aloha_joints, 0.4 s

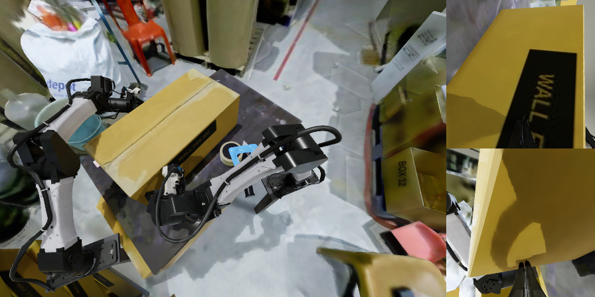R joints 90 114 71 12 40 90, 102 127 150, 63 67 -39, 1 -51 -86, 0. L joints -20 148 132 -43 67 -35, 484 63 141, -11 -93 -34, -2 -34 94, 0. Camera -109 -49 700, 46 -17 -87, -35 -94 0
[-0.342, 2.585, 2.305, -0.752, 1.172, -0.605, 0.00, 1.577, 1.983, 1.242, 0.204, 0.693, 1.571, 0.00]

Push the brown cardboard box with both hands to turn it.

[-0.335, 2.568, 2.288, -0.797, 1.255, -0.619, 0.00, 1.562, 1.988, 1.271, 0.180, 0.789, 1.565, 0.00]
